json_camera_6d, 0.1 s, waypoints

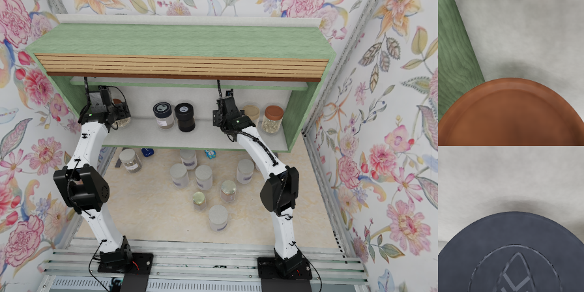R 40 -138 885, -1 -33 94, 100 0 1, 87. L -474 -163 893, -28 -31 91, 95 -25 20, 86. Camera 891, 0 -63 -78
{"right": {"position": [0.040, -0.138, 0.885], "rotation": [0.002, -0.944, -0.330, 1.000, -0.003, 0.014], "gripper": 0.087}, "left": {"position": [-0.474, -0.163, 0.893], "rotation": [-0.165, -0.917, -0.362, 0.946, -0.251, 0.204], "gripper": 0.086}}

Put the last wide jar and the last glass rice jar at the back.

{"right": {"position": [0.041, -0.135, 0.902], "rotation": [0.005, -0.955, -0.296, 1.000, 0.010, -0.016], "gripper": 0.047}, "left": {"position": [-0.476, -0.158, 0.910], "rotation": [-0.198, -0.921, -0.337, 0.929, -0.286, 0.236], "gripper": 0.045}}
